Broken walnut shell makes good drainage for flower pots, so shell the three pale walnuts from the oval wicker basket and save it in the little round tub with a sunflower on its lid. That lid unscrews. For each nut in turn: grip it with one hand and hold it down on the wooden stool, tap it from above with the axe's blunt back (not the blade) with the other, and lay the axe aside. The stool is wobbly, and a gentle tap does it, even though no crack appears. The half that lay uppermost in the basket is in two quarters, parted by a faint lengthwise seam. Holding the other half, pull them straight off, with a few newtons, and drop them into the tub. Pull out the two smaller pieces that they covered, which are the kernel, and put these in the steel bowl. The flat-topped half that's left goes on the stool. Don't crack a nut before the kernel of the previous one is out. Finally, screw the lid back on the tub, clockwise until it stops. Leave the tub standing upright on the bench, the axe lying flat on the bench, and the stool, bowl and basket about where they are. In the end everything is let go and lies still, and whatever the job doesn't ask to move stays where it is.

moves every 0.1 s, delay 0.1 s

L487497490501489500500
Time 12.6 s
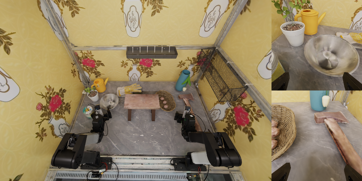C550 R590706361519545587598499479088 L428696365486530594598494517089

L474493479501477500500
L465491474506466500500
L459491475510459501500
L458506472507456503500
L458511468505455504500
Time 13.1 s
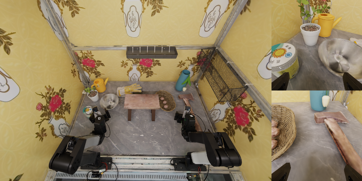C550 R590706361519545587598499479088 L423694360466527590593494537089

L466506470506459505500
L472500474507463506500
L482499491510474504500
L489501503512483502500
L488507506506490502500
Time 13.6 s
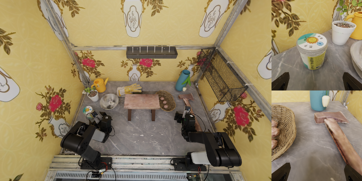C550 R590706361519545587598499479088 L413702352429523567568500573089

L485506506502494502500
L488498505503496501500
L493495504502497501500
L499495505
L500496504
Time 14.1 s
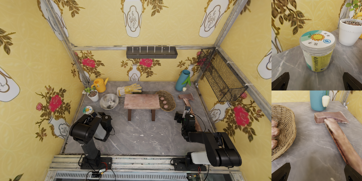C550 R590706361519545587598499479088 L410706353425521562564500577089

L499497503
L499497503
L499497503
L499497503
L499497503
L499497503
L499498502
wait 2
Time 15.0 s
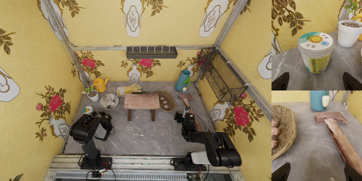C550 R590706361519545587598499479088 L410705354424520562564500577089

hold
L492498513503503500500
L486496527505506500500
L481502529504506500500
L482504527503506500500
L484506522501505501500
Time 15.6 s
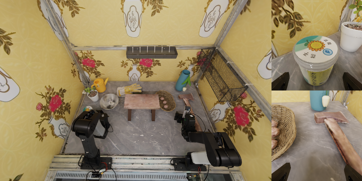C550 R590706361519545587598499479088 L403707360424519562563499577089

L484508519500504501500
L485508516500502500500
L484508512500500500500
L491505507
L497503504
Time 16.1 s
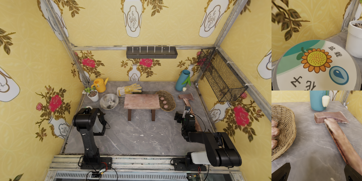C550 R590706361519545587598499479088 L395710365423519561562500578089

L502502502500502499492
L502501502500502499492
L502501502500502499484
L502501501500502499484
L502501501500501500484
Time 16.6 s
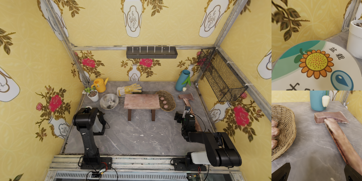C550 R590706361519545587598499479088 L395711366424519562563500578074

L502501501500501500484
L502501501500501500492
L502501501500501500492
R498505490490501499500 L506501501493505499492
R496510479480503499500 L511502502486509498490
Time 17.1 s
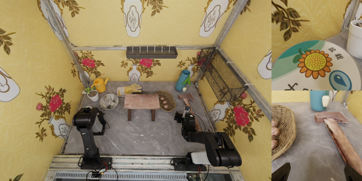C550 R590706361519545587598498479088 L395711366424519562563500578073

R482495472480501498500 L522494504481522495490
R468481468483498497500 L531488504478534493490
R456477458485493496500 L539486496481540491490
R455478451485490495500 L544492490483543491490
R456479445485488494500 L553504480484545491490
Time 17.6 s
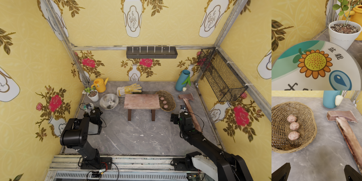C550 R575696353511554583599496490088 L401700367445531578583506556073

R458478443485486494500 L559511475485545491490
R461474443485485495500 L565512470488545491490
R463470445486485495500 L569509468491545491490
R466467445488486496500 L571509465494545491490
R467465446489487496500 L572508463496544490490
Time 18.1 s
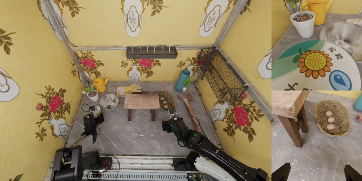C550 R549680334486563576598496521088 L419698357491543590600503509073

R469464446491487496500 L573507461498544490490
R469463448493487495500 L573504460499544490490
R465465448496484497500 L572498460501543491490
R460465450499482500500 L571495460503543491490
R467477464501487501500 L570490460505543491490
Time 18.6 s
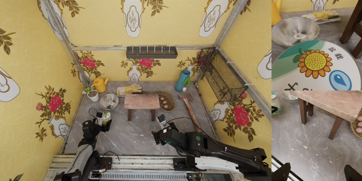C550 R527663311463569562586501551088 L441698345538542583592494461073

R473487478502491501500 L567486460506543491490
R488501498502498499500 L565481461507542491490
R495507509502502499500 L563478462507542492490
R498504510502503500500 L562471466509541492490
R500504507 L560464470511541492490
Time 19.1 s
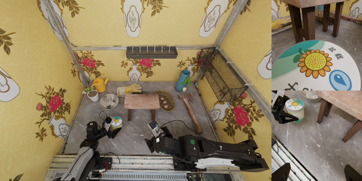C550 R517661304456569557580501560088 L465694331577534555561490421073

R500502503 L562455477516540491490
R501501503 L564451480518540490490
R502502503 L569455481518539489490
R502502503 L572460481518538489490
R502502502 L568471481515532489490
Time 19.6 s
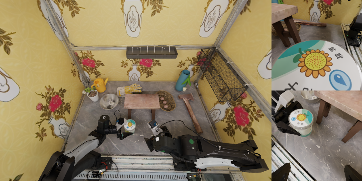C550 R517662304456569558580502560088 L490687322596526511513493401073

R502502503 L562479481512527489490
R502502503 L545492483506519493490
R502502502 L532499484502514496490
R502502502 L517495489501508496490
R503502503 L509491494501505496490
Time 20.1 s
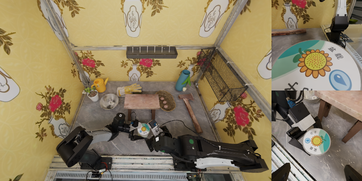C550 R517662304456569558580502560088 L510688316596522484484498401073

R503502503 L505487497502503496490
R503502502 L504487497502503496490
R502502502 L503488497502503496490
R502502503 L503488497502503496490
R503502503 L503489497501503496490
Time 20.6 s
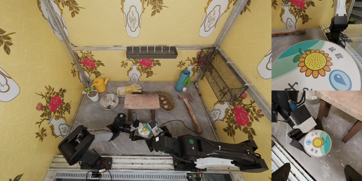C550 R517662304456569558580502560088 L511688315596521484484498401073

R502502502 L503489496501503497490
R503502502 L503490496501503497490
R503502503 L503490496501503497490
R503502503 L503490496501503497490
R502502502 L503490496501503497490
R502502502 L503490496501503497490
R503502503 L503490496501503497490
R503502503 L503490496501503497490
R502502502 L502491497501502497490
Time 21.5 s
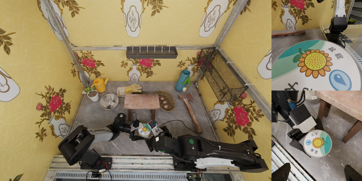C550 R517662304456569558580502560088 L512687315596521483483499401073

R502502502 L501494498
R503502503 L500495498
R503502503 L500496498
R502502502 L500497498
R502502502 L500497498
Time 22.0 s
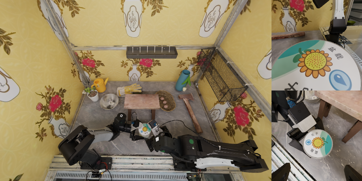C550 R517662304456569558580502560088 L512686315597519482482500402073

R503502503 L500497498
R503502503 L500497498
R502502502 L500498498
R502502502 L500498498
R503502503 L499498499
R503502503 L499498499
R503502502
R491506508502498499500 L500500500
R479510514502496501500 L500501501500499500490
R476517519502497500500
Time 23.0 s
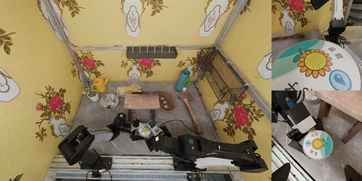C550 R516662305456568558580501560088 L512686315597518482482500402073

R478519519502497499500 L500502501
R483516515 L500502500
R488513513501498501500 L500503500
R490511511 L499503501
R490511511 L499503501
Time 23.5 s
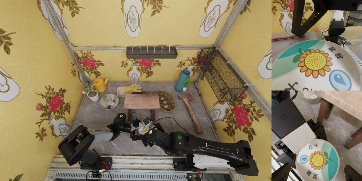C550 R510670312456569558580500560088 L512685315597518482481500402073

R493514510501500498500 L499503501
R496516509500501497500 L499503501
R499512506 L499504501
R500507504 L499503501
R500502502501499499492 L499503501
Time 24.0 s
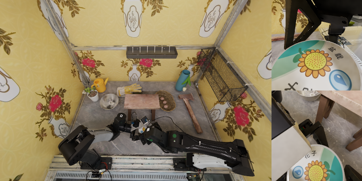C550 R508675316458570558580499559088 L512685315597518482481500402073

R500502502501499499492 L499503501
R501502502500500499484 L499504501
R503503502501500498484 L499504501
R503502502501500498484 L499504501
R503503502501500498492 L499504501
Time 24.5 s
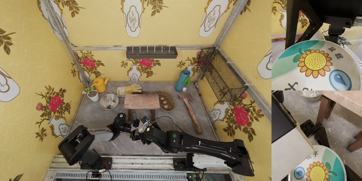C550 R508675316457570558580499560080 L512685315597518482481500402073

R503503502501500498492 L499504501
R496500495501486499492 L499504501
R489497488501472499490 L499504501
R489498482501458499490 L499503499
R490499474502448499490 L499503497
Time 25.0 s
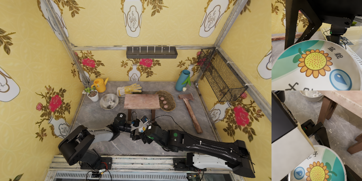C550 R508675317453569554575500566080 L513685316597518485484500401073

R492498470502442500490 L499503494499503501490
R494497467503440501490 L498503492499505501490
R496497466502440501490 L498503491499505501490
R499497468501443502490 L498503493498504501490
R502497472500446502490 L499503496
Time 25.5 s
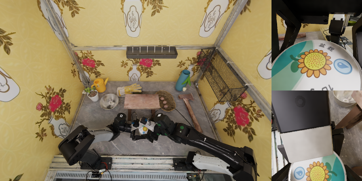C550 R508675315432569524532499595080 L513685315597518483483502402073

R504497474499448502490 L498503498
R507497475498451502490 L499502499
R510497476498453502490 L499502499
R510496479497457501490 L499502499
R511495481497460501490 L499501499
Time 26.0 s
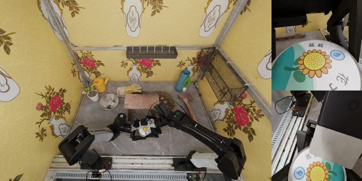C550 R508675313429569490485498599080 L513685315597519483482501402073

R509495485496467501490 L499501499
R508495489496474500490 L499501498
R503495496496483500490 L499501498
R500494501497491501490 L499501498
R500495501497496501490 L499501497
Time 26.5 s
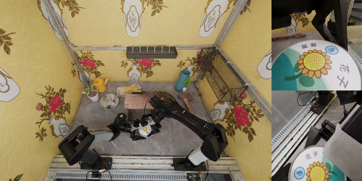C550 R509675314439570464448499586080 L513686315597519484483501401073

R500495499497498501490 L500501497
R504486495496498500490 L500501496
R506477492494498498490 L500501496
R508472494496499500490 L500501496
R511472496498500502490 L500501496
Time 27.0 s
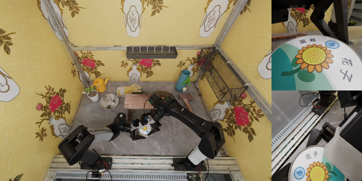C550 R508672314439570463446498584080 L512685316597519484484500401073

R511483493497500501490 L500502497
R509487490496500500490 L500502497
R506488489496499501490 L500502497
R506489489496499501490 L500502497
R505489490496499501490 L500502497
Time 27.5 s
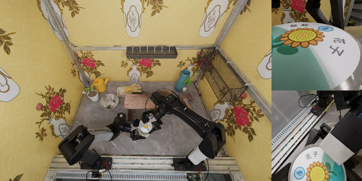C550 R510669316439570464447496584080 L512685316597518483483500401073

R505489490496499501490 L500502497
R505489490496500501490 L500502498
R505489490496500501490 L500501498
R505489490496500501490 L500501499
R505490491496500500490
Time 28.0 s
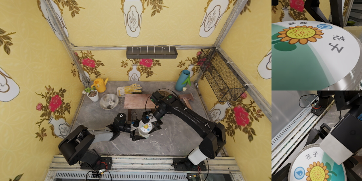C550 R510668315439570464446496584080 L512686315597519482482499402073

R504491491495500500490
R504491491495500500490
R504491491496500500490
R504491491496500500490
R504491491495500500490
R504491491495500500490
R504491491496500500490
R504491491496500500490
R504491491495500500490
R504491491495500500490
R504491491495500500490
R504491491496500500490
R504491491496500500490
R504491492496500501490
R504491492496500501490
R503491492496500501490
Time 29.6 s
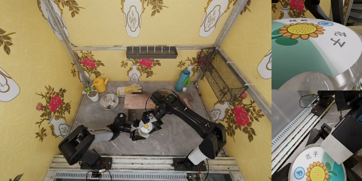C550 R510668315439570464446497584080 L512686315597519482482499402073

R503491492496500501490
R503491492497500501490
R516491487496497501490
R530491482496495501490
R543493483496501502490
R549495484496508503490
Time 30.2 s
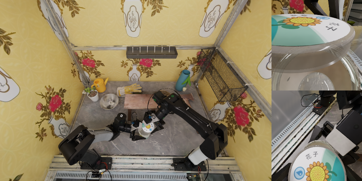C550 R513668315439571464446496584080 L512686315597519482482499402073

R536509500501515507490 L489492499504499494490
R519521516507519511490 L478484497508499489490
R506546523506517508490 L454485498507495487490
R500562528504515505490 L437484502506492486490
R501571527501514502490 L427487512502486488490
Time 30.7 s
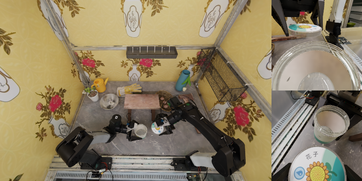C550 R528678316430569481464489593080 L503685316598513487486503401073

R503574526500514501490 L426490518498484490490
R507568520499515501490 L426493530496476493490
R509562515499515502490 L427494538495471494490
R508549506499511501490 L427496543495464495490
R506540499498507500490 L427497546495460496490
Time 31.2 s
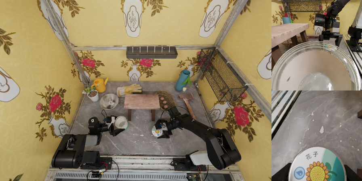C550 R532706320428568491481493598080 L471683331597503524524500403073

R504530494496503499490 L428498546496456496490
R505527489493502498490 L429499549498452496490
R505518490493501498490 L430500548498449494490
R504511492495501498490 L429500545498447494490
R503506494496501499490 L427498540500446494490
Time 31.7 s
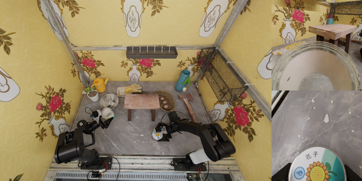C550 R533716319428569491484496599080 L448684348575502566566494426073

R503505494496501499490 L425497535500445494490
R503505493496501499490 L423502529499445493490
R503505493496501499490 L423503523499445493490
R503505492495501499490 L426506516498446493490
R503505492495501499490 L426506511498447494490
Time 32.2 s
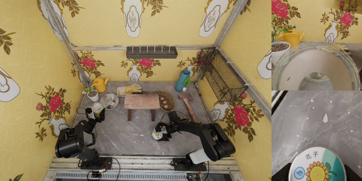C550 R533716319428568492484496599080 L424687362519504598597486482073

R503505492495501499490 L428507506498447496490
R503505492495501499490 L429513500496446497490
R503505492495501499490 L435519492493447498490
R503505492495501499490 L439520485492447499490
R503505492495501499490 L445520481491449502490
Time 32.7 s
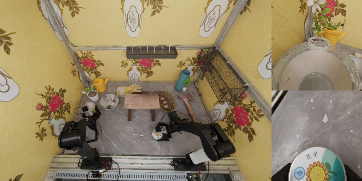C550 R533716319428568492484496599080 L405693367465512593592485537073

R503505493495501499490 L452522478490450504490
R502503494496501499490 L462522481491456505490
R501501496 L471520483493462506490
R501501496 L481519488497474504490
R501500496 L488519492501483503490
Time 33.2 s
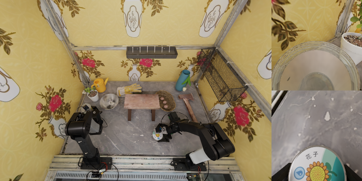C550 R534718318428569490485498599080 L394702368428519566567497574073

R501500496 L493521492500490501490
R501500497 L495521493500494501490
R500500497 L495508494502495501490
R500500497 L495503494502495501490
R500500497 L496503492500495500490
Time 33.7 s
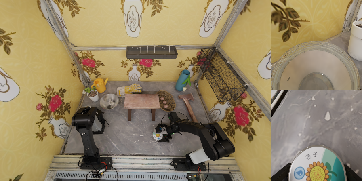C550 R534718318428569490485499599080 L393711368423520561562500578073

R500500497 L496503492500495500490
R500500497 L496503492499495500490
R500500497 L496503492499495500490
R500500498 L496503492499495500490
L496503491499496500490
L496503491499496500490
L496503491499496500490
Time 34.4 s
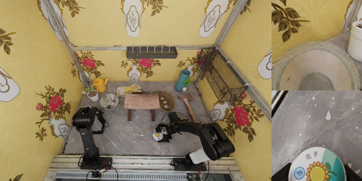C550 R534718318428569490486500599080 L393711368423520561562499578073

L496503491499496500490
L496503491499496500490
L496503491499496500490
L496503491499496500490
L496503492499496500490
L497503493499497501490
L498503495
L499503496
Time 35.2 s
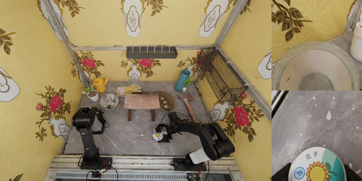C550 R534718317428569490486500599080 L392710367421519559560499580073

L499503497
L499503497
L500503498
L500503498
L500503498
L500503498
L500503498
R500499500500500500514 L500503498498500500516
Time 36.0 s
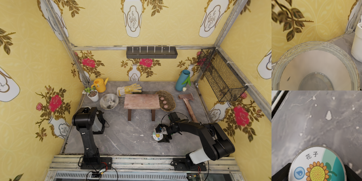C550 R534718317428569490486500599080 L392710366421519558559498581073

R500499500500500500509 L500503498498500500516
R500499500500500500507 L500503498498500500512
L500502498
L500502499
hold
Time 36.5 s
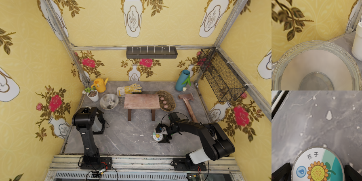C550 R534718317428569489486501599088 L392711366421519558559499581088

R504490494497499499500 L506499489498497500500
R507480486493499498500 L512498480498494500500
R509470485492499498500 L521493475498495500500
R509465487492500498500 L525486477501497501500
R515463494488505489500 L523483485503500500500
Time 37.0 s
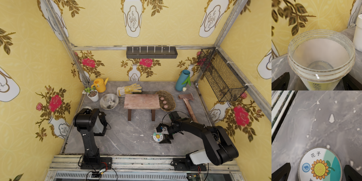C550 R535712315429569486486505599088 L397712360420521556558503582088

R521461500483511481500 L519485492503502500500
R530457517482520475500 L510490497
R538456528481527470500 L504493499
R540462546485534475492 L500496499
R539470559489538480492 L500496500
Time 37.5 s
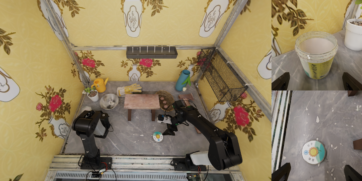C550 R541694324439578489503516599088 L403708358421520558560501580088

R539487567489541484484 L500495500
R537497574489543487486 L500495500
R535509577489543485484 L500495500
R533516578489544482490 L500495500
R530518565487541475494 L500495500
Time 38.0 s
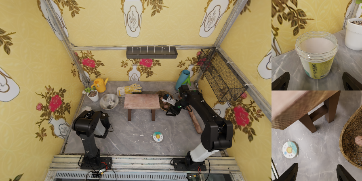C550 R555686355454589507557523578061 L403708358421520558559501580088

R529518553485539470500 L500495500
R524516542488535468500 L500495500
R518515535491530468500 L500497500
R507517525494521475500
R500520521497514483500
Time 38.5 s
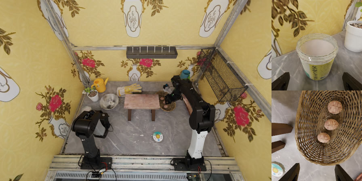C550 R561691378486599507589509545057 L403707358421520558559500581088

R502524511498507489500
R504525507500502492500
R505518506501500494500
R504514506502500495500
R503509507502500496500
